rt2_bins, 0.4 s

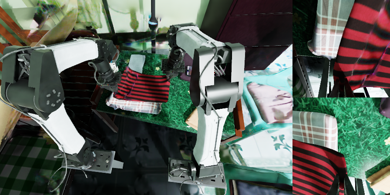R 401 -97 150, -2 13 -99, 2 -99 -13, 9. L 315 159 135, -11 -11 -99, 11 -99 9, 9. Camera -17 -60 686, 48 10 -87, 11 -99 -5

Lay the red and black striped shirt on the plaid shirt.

0 131 151 89 128 128 129 255 130 157 90 128 127 130 255
